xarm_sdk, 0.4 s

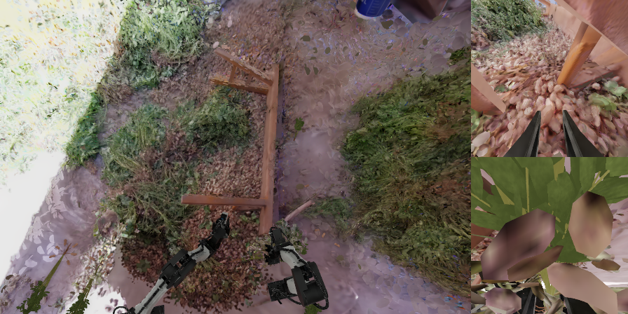R 169 -272 104, 2 41 -91, -100 3 -1, 28. L 414 -106 62, 80 -44 -42, -48 -88 0, 32. Camera 70 -101 1520, 44 -8 -89, -18 -98 0
right.set_servo_cartesian([169.2, -272.4, 104.4, -179.6, 24.2, -91.4])
right.set_gripper_position(256)
left.set_servo_cartesian([414.2, -106.1, 62.4, 179.9, -65.3, -28.8])
left.set_gripper_position(285)

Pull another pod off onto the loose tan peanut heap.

right.set_servo_cartesian([157.1, -333.4, 161.3, -180.1, 13.8, -90.2])
right.set_gripper_position(0)
left.set_servo_cartesian([385.7, -94.6, 91.5, 182.3, -63.5, -31.9])
left.set_gripper_position(346)
